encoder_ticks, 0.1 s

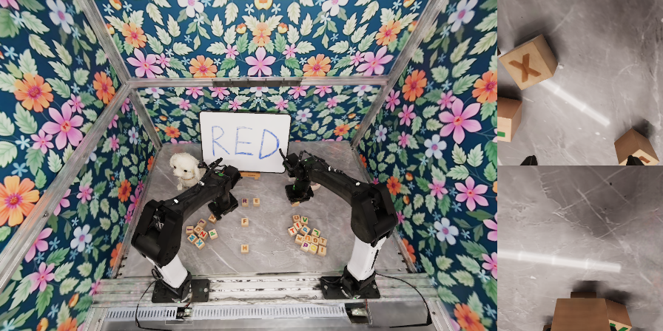R joints 27 108 85 -66 -1 20, 315 -146 93, -1 1 -100, 13 -99 -1, 29. L joints -29 97 71 -63 0 -67, 264 157 89, -2 0 -100, 61 -79 -2, 55. Camera -100 61 875, 62 -1 -79, -2 -100 0
2350,3281,3014,1297,2042,2271,29,1718,3155,2855,1331,2053,1288,55

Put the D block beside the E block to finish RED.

2387,3342,3094,1269,2044,2349,0,1748,3142,2840,1334,2055,1229,56
